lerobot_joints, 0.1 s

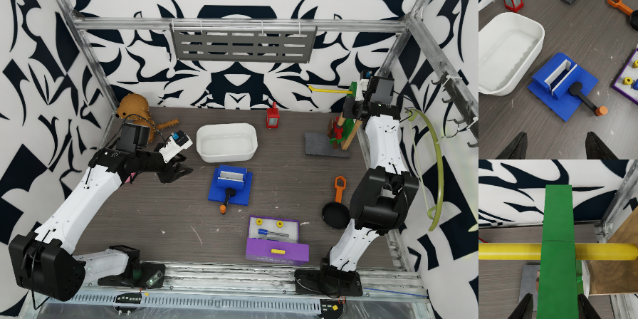R joints -13 104 98 -34 -8 -5, 512 -395 271, 78 -4 -63, -6 -100 -1, 36. L joints -13 69 61 -44 33 33, 280 143 235, 39 -65 -66, -85 -52 1, 50. Camera -169 -36 925, 56 2 -82, 4 -100 0
{"right_j1.pos": -12.8, "right_j2.pos": 103.7, "right_j3.pos": 98.4, "right_j4.pos": -33.9, "right_j5.pos": -8.2, "right_j6.pos": -5.1, "right_grip.pos": 40, "left_j1.pos": -13.3, "left_j2.pos": 69.1, "left_j3.pos": 61.2, "left_j4.pos": -43.8, "left_j5.pos": 32.7, "left_j6.pos": 32.8, "left_grip.pos": 55}

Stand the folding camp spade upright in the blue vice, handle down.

{"right_j1.pos": -12.7, "right_j2.pos": 104.0, "right_j3.pos": 99.0, "right_j4.pos": -32.5, "right_j5.pos": -8.3, "right_j6.pos": -4.9, "right_grip.pos": 40, "left_j1.pos": -13.3, "left_j2.pos": 69.1, "left_j3.pos": 61.2, "left_j4.pos": -43.8, "left_j5.pos": 32.7, "left_j6.pos": 32.8, "left_grip.pos": 55}
